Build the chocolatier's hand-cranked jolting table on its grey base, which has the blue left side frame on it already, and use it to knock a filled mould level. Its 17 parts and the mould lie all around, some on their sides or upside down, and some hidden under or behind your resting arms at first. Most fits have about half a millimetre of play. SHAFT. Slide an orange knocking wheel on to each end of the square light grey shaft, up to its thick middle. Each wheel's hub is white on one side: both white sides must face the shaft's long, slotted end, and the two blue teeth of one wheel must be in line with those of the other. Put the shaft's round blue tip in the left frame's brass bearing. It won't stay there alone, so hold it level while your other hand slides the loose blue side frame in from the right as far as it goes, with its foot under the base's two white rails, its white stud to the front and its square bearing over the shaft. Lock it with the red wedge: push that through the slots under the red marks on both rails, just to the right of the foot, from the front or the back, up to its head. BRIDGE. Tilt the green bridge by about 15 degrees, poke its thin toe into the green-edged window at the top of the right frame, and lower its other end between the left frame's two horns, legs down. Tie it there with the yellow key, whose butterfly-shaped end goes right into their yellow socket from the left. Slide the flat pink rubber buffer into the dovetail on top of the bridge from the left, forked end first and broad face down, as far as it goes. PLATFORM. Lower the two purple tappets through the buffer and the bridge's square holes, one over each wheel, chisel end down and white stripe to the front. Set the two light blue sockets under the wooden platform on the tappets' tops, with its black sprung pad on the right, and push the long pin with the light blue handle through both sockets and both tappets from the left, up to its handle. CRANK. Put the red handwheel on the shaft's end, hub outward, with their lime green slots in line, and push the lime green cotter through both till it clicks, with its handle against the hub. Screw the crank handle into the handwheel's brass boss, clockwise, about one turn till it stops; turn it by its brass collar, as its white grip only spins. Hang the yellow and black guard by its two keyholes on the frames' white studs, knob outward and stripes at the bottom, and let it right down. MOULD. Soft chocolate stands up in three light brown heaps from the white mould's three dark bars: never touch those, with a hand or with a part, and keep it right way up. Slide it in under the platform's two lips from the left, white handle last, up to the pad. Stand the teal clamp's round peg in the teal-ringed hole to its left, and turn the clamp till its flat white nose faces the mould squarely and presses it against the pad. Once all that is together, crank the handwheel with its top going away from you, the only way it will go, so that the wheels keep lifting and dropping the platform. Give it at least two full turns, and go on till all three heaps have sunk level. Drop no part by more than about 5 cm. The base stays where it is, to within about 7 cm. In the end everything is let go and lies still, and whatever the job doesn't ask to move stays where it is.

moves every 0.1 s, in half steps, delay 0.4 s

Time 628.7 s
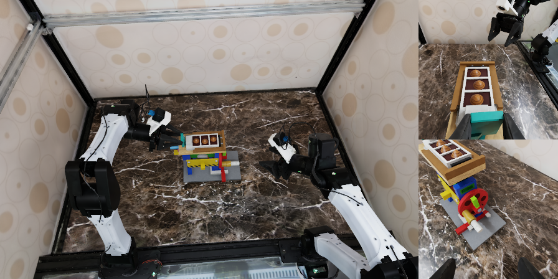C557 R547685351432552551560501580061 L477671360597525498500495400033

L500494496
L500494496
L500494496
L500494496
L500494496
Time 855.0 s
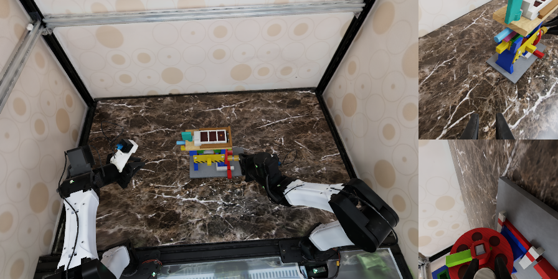C557 R529712365459551576503584445015 L443683344559552562573500431019

R472432556521496514500
R474438554519496513500
R474444554519496511500
R476450552517496509500
R476454550517498509500
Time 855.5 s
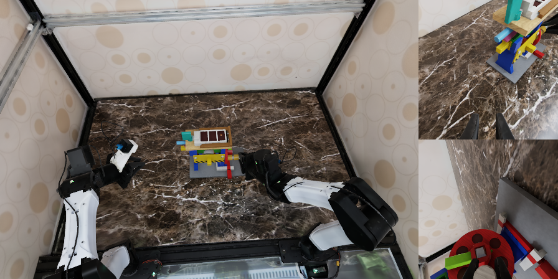C557 R528712366458553574504583444015 L443683344559552562573500431019

R477450548517498509500
R474448550519496511500
R470444552519494513500
R466440552521494516500
R462434551523492516500
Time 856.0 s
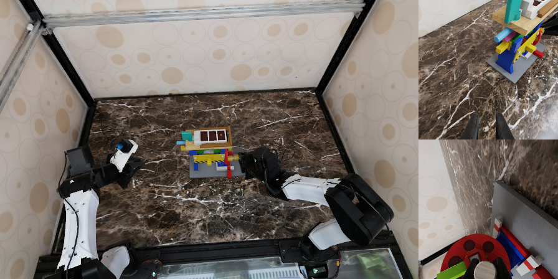C557 R529716367458556571507580441015 L443683344559552562573500431019

R458428551525492518500
R456426553527490520500
R456424551527490518500
R458424551527492518500
R458424551527492518500
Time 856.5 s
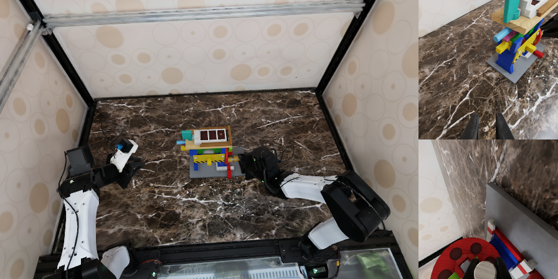C557 R528717367458558570508579439015 L443683344559552562573500431019

R458424551527492518500
R458424551527492518500
R458424551527492518500
R458424551527492518500
R458424551527492518500
R455478511527490520500
R452534471527488520500
R452526471527488522500
R450516472515482515500
R452510473502478506500
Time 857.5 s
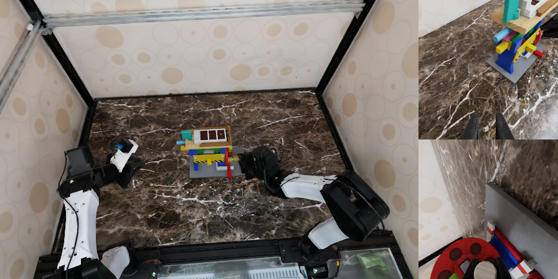C557 R528718367457557570507579440015 L443683344559552562573500431019

R454510471496476502500
R450500470498474504500
R446490468500472506500
R442480470501472508500
R440468472505472512500
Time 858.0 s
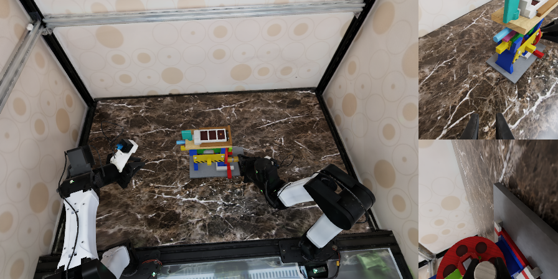C557 R528718367457542580497588453015 L443683344559552562573500431019

R440464476507474513500
R439458478507474515500
R439452482509474515500
R439448482511474515500
R439444484511474515500
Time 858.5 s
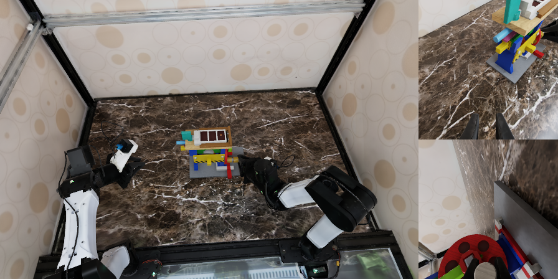C557 R528717366458541581496588453015 L443683344559552562573500431019

R439440486513474517500
R437436488513474517500
R436432492515476519500
R436426494517476519500
R438420496519478521500
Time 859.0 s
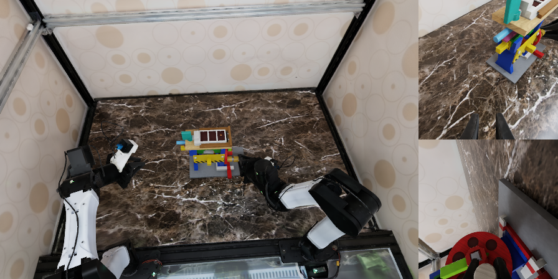C557 R528715366458540581495589454015 L443683344559552562573500431019

R438418498519478521500
R438416500519478521500
R442422498515478519500
R444430496513478517500
R451450491507478513500
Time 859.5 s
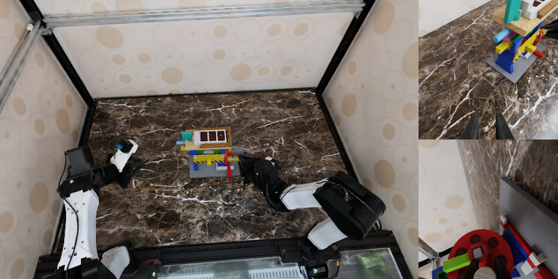C557 R528714365458541581496589454015 L443683344559552562573500431019

R455468485501478508500
R461486479496478502500
R466506474490478497500
R465504478492478499500
R465504478494478500500
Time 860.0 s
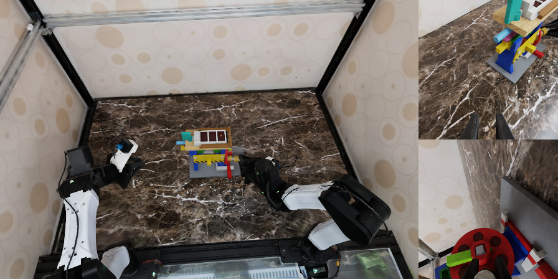C557 R529713364459542581497588453015 L443683344559552562573500431019

R465504478494478500500
R463504477494478500500
R463502479494478500500
R463502479494478500500
R463502479494478500500
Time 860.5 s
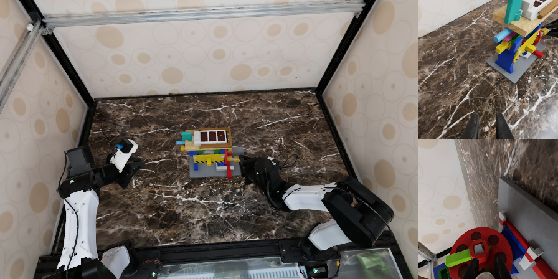C557 R529713364459544580498587451015 L443683344559552562573500431019

R463502479494478502500
R463502479496478502500
R459478487502480506500
R452452497509480513500
R447424508517482519500
R440398520526484526500
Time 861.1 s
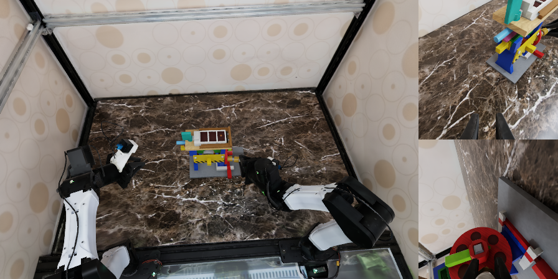C557 R529713364459544580498587451015 L443683344559552562573500431019

R444394522526484526500
R446390524526484526500
R448388528526486524500
R448386530526486524500
R450384533528486524500
R451384537528488524500
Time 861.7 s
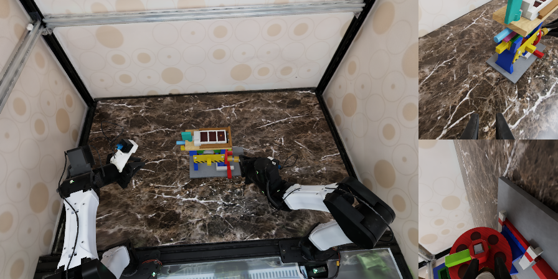C557 R529713364459545579499587450015 L443683344559552562573500431019

R453386539528488524500
R455388541526488524500
R457400535523486522500
R458414531519484517500
R458416533521486517500
